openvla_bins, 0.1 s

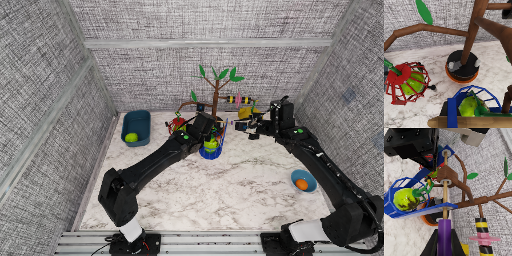R 184 -19 758, -70 -15 70, 9 -99 -12, 15. L 35 -5 813, 12 -28 95, 99 10 -9, 4. Camera 887, -1 -64 -77

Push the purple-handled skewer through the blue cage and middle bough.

127 128 128 128 128 128 0 128 128 128 128 128 128 0
